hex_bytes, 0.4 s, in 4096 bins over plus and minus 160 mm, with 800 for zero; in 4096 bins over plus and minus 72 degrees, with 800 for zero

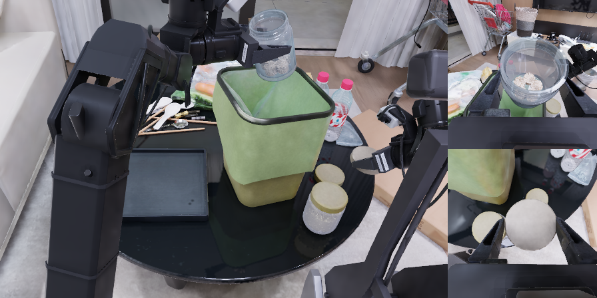R 361 534 565, -36 72 59, 86 1 52, 75. L 103 284 599, 88 8 47, 47 -1 -88, 75. Camera 719, 4 68 73, 100 -6 0

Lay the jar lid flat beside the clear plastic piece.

8179E8A397337E88D37B680C64B91487488A7FC7BC
